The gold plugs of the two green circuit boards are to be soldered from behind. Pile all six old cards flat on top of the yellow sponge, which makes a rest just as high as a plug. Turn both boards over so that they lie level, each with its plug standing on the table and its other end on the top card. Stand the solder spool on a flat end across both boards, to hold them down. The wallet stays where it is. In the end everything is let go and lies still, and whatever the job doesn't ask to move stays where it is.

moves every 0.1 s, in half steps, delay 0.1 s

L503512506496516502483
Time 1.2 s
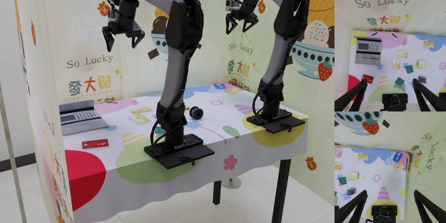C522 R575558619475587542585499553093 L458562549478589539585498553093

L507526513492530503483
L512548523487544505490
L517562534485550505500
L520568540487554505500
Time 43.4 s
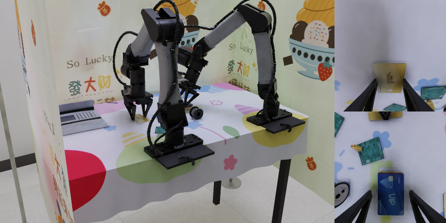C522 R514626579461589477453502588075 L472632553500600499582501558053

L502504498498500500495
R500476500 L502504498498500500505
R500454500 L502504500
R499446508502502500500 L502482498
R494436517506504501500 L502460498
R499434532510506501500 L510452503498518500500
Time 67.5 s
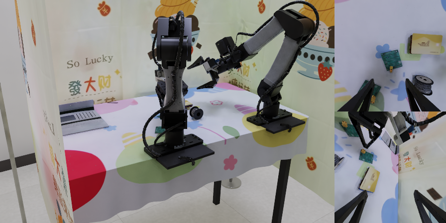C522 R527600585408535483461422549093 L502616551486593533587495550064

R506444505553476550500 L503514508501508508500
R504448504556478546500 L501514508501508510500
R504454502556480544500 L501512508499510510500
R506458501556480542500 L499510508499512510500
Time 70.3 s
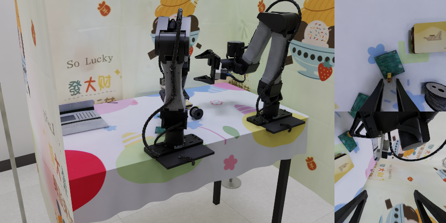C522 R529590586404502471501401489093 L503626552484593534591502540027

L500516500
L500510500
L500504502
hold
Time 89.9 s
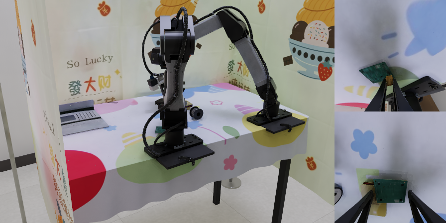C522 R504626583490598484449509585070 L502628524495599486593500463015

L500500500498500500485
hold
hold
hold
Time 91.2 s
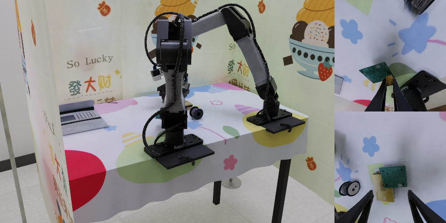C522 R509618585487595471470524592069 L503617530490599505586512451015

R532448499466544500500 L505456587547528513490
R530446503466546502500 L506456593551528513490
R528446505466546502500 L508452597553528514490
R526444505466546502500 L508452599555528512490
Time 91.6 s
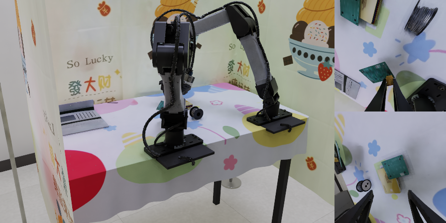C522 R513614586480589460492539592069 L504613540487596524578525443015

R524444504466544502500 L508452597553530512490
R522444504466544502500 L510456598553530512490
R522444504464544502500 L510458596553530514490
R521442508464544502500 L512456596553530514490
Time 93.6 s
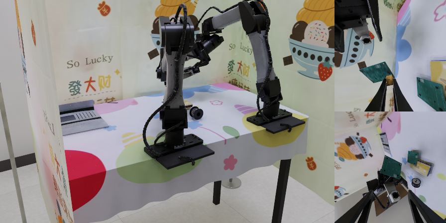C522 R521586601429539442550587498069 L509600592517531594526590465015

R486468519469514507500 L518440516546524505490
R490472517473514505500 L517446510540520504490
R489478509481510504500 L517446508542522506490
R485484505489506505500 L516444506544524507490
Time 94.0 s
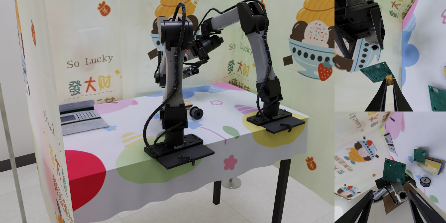C522 R519584602425531441548586483069 L510597595524519595522594475015

R484490500495504506500 L514450505545524509490
R488492501497504506500 L516452500538520506490
R492492499 L519448496532516505490
R496488500501500506500 L517448492526510503490
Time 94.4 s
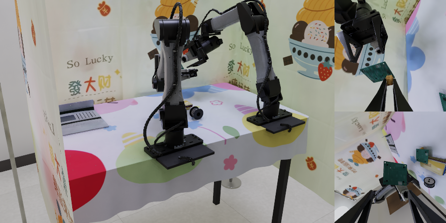C522 R518584603424529442548585478069 L510597597531509595518597484015

R498484500501500506500 L511458493520508502490
R498484498501500506500 L509466493516506502490
R498484498503500506500 L509470493514506501490
R498486498503500506500 L505476494512504501490
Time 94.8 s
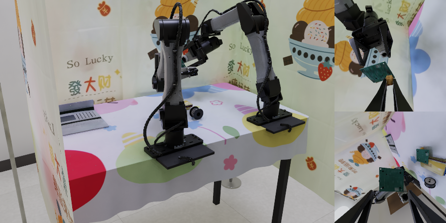C522 R517584603423528442548585477069 L512593596534504594517598490015

R500488498504500504500 L502480496508502501490
R500488498 L500486498
R500490498 L500492498
R500494500 L500494498
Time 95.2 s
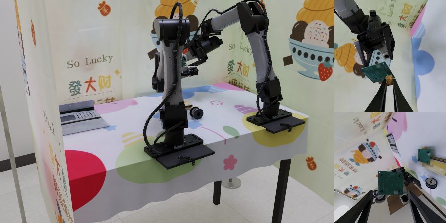C522 R517583603423527442547586478069 L512591596536501593516598493015

hold
hold
hold
hold
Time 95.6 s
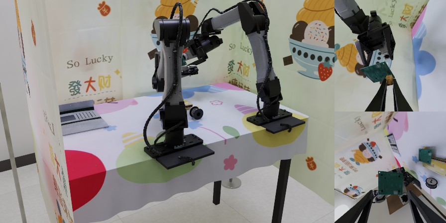C522 R517582603423527443546586478069 L512590596536500593516598494015

hold
hold
L498504502
L500504502
L500504502
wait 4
R491504493498498502524
R485506486496498502524
R480506482494498501514
R482508482492498499500
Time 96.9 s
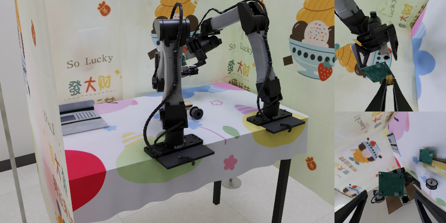C522 R516583602423527442546587480092 L512590596536500593516598494015

R489504489492500499500
R491502491
R491504489
R490504485
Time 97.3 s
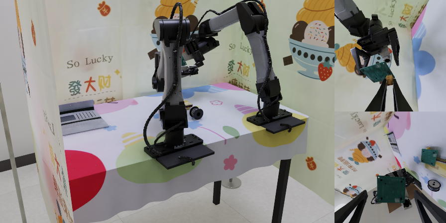C522 R513584600424526441546586479093 L512590596536500593517598494015

R488502485
R491498489
R497498494
hold
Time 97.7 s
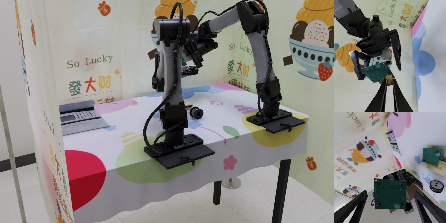C522 R512584598424526440547586478093 L512590596536500593517598493015

R502498496
R502498496
R503498494
R502498496
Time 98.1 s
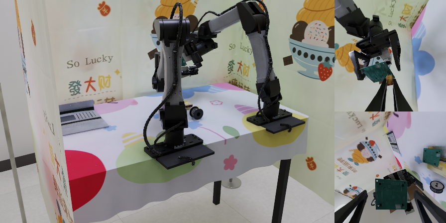C522 R511584598424526441547585477093 L512591596536500593517598493015

hold
hold
hold
hold
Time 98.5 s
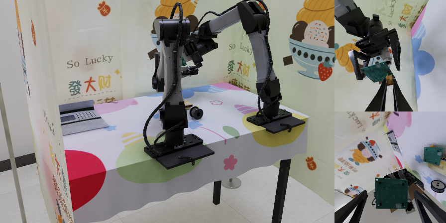C522 R512584598424525441546585476093 L512591596536500593517598493015

R500502500500500500460
R500500500500500500460
R500500500500500500475
R500500500500500500491
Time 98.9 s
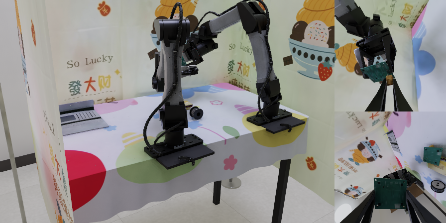C522 R512584598424525441547585476059 L512590596535500594517598494015

R500500500500500500491
R500500500500500500491
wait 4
L500500500500500500540
L500500500500500500540
L500498500502500500540
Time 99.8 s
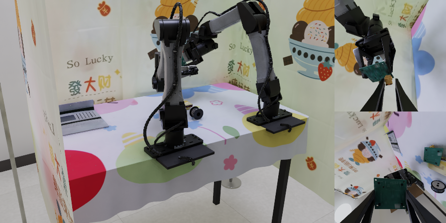C522 R512584598423525441546586476059 L512591596535501594517598493038

L500498498502500500524
L500498498502500500518
L500496498502500500507
hold
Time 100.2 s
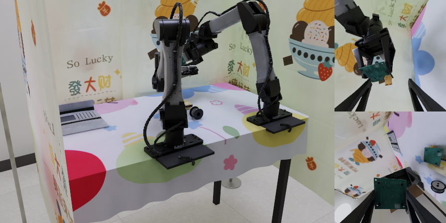C522 R512584598423525441546586476059 L512591596535501594517598493075

hold
hold
L490500479
L478502460
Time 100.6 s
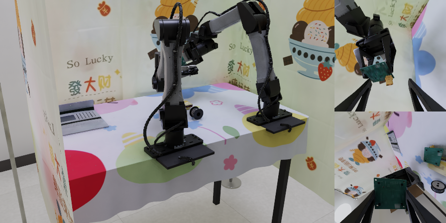C522 R512584598423525441546586476059 L512590596535500594517598494075

R505500511 L472504461494494495500
R512500521 L477498471491492493500
R510506519514490505490 L478500484487490489500
R506518517527480509490 L465516486479486486500
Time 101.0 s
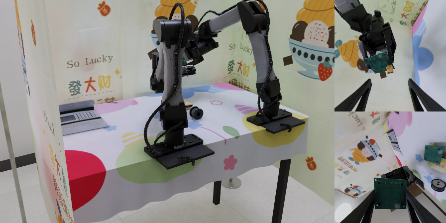C522 R512583598424525440546586478059 L508589592532500595518598494075

R508540505535474510490 L455526487475482485500
R513550495539470508490 L453530489474482483500
R515554490541466508490 L453528489474482483500
R513552493545464511490 L451528489474480483500
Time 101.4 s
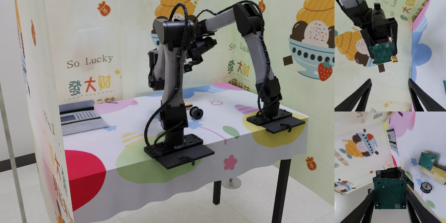C522 R513585599429530436541591497059 L503590590526505596524596488075

R511556491545464511490 L451522491476480483500
R513558489545462511490 L451518491477480486500
R511558491545462511490 L450514493477480486500
R511558493545464511490 L452514493477482486500
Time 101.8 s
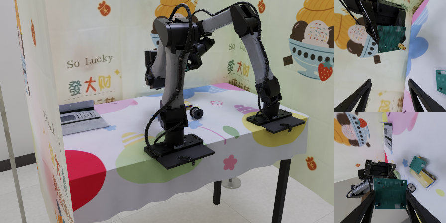C522 R515590597437539433532592523059 L496593589518514597532593481075

R511558495545464511490 L453514491478482484500
R510560497545464511490 L453516491478482484500
R510562497545464511490 L453516489478480484500
R513562495547464509490 L455514489479480486500
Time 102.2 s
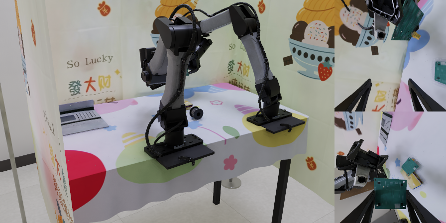C522 R515596594445550433520586547059 L488594588510522597540588476075

R513560495547464511490 L455512489479480486500
R510554499549464513490 L453512487479482486500
R510544501551464515490 L453510487480482484500
R508540503553464516490 L453510487480482484500
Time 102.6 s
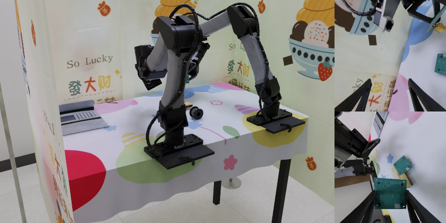C522 R517604592454560435506576565059 L481596588502530595548583472075

R508538503553464516490 L457510486480482484500
R505540507553464516490 L457510486479482486500
R505538509551464515490 L461512486479482486500
R505536513550464517490 L463514486477482486500
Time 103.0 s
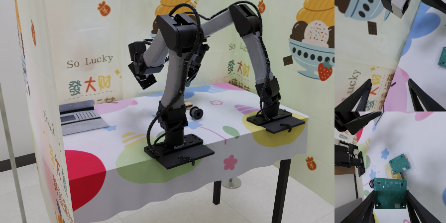C522 R518609590460571442488559580059 L475596587496538592556577470075

R503532514550464517490 L465516486478480484500
R503528514552464517490 L467518487478480484500
R498524516553466516490 L469522485476480481500
R498522518553466516490 L473520485476480483500
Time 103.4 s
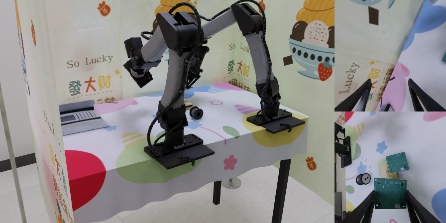C522 R519614589464579451469539587059 L470596586491545589563572470075

R496518522553466516490 L475518485476480483500
R498516522551466515490 L479518486476480483500
R496518522539476512490 L483518486478482484500
R496520522525486507490 L490518485479482486500
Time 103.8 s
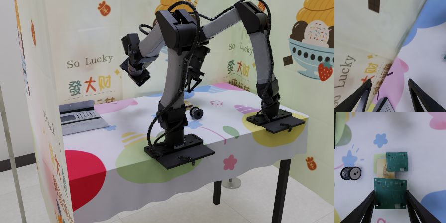C522 R520616589464586463452517586059 L466597586487554583570565469075

R496522522516494504490 L493516485481484486500
R496518518510498501490 L497514488485490490500
R499516514508498501490 L499510492489494493500
R499512512 L503508494492496495500
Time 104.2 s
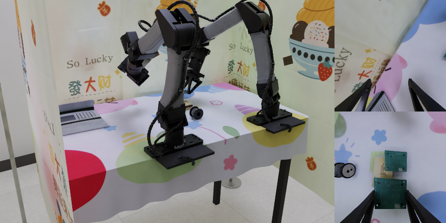C522 R519618590464587467448510585059 L464598584484560578575559470075

R501512510 L502506496494498495500
R501510510 L502502498
R501510510
R501508508
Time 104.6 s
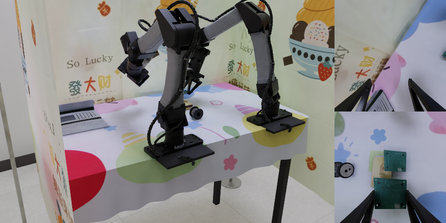C522 R519618590463587468447509584059 L464599584484562577576557470075

R501508506
R502508504
R502506502
R502506500
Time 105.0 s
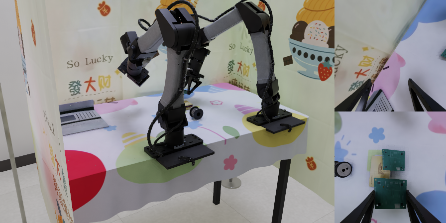C522 R519618591463588470447507585059 L464599584484563576577556470075

R502506498
R500506498
R500506498
hold
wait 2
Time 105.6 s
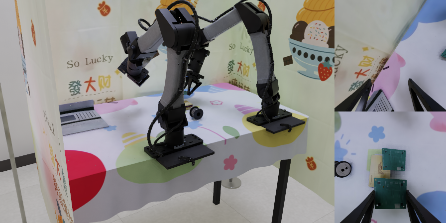C522 R519619591464588469447508585059 L464599584484563576577556470075

hold
R494510497500504500490
R490518497500504502490
R488524497500506502490
R484522496500506504490
R484514498500506504490
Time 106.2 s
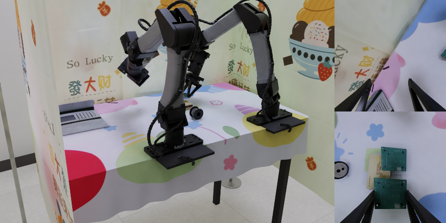C522 R519622591463588470448508585059 L464599584484563576577556470075

R486510501502504504490
R490512501
R492516497
R494518497
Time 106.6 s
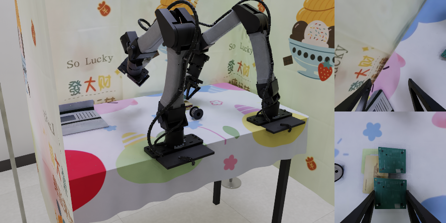C522 R518624591462588471449506586059 L464599584484563576577556470075

R494510499
R494504499
R494500499
R496500500
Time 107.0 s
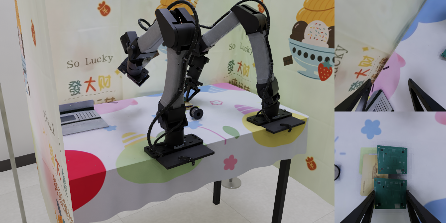C522 R518626591462588471449506586059 L464599584484563576577556470075

R496500498
R496500498
hold
hold
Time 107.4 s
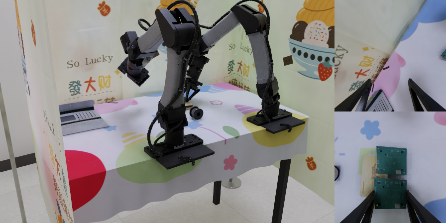C522 R517626591461588471449506586059 L464599584484563576577557470075

hold
hold
hold
R500500500498500500514
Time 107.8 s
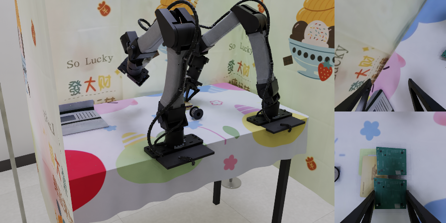C522 R517626590461588471450506586059 L464599584484563576577557470075

R500500500498500500510
R500500500500500500507
hold
hold
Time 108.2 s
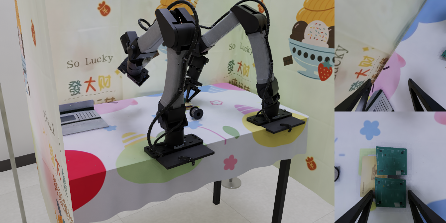C522 R517626590461588471450506586069 L464599584484563576577557470075

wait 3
R500476500
R500454500
R500448496499514492500
R499444494497528486500
R504444482498540480500
